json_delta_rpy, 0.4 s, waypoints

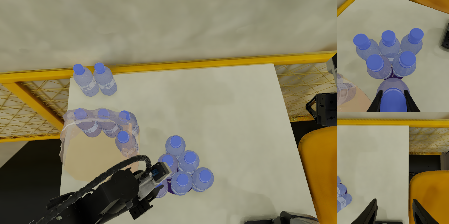R 273 -353 307, 46 0 -89, 0 -100 0, 51. L 148 39 181, 33 -63 -70, -88 -47 0, 30. Camera 68 14 821, 39 -3 -92, -7 -100 0

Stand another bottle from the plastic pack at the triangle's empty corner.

{"right": {"position": {"x": 0.4, "y": 0.1, "z": 0.3}, "rotation": {"roll": -0.1, "pitch": -0.3, "yaw": 0.3}, "grip": 0.56}, "left": {"position": {"x": 1.7, "y": -7.7, "z": -25.4}, "rotation": {"roll": 1.0, "pitch": 0.3, "yaw": 0.3}, "grip": 0.00}}
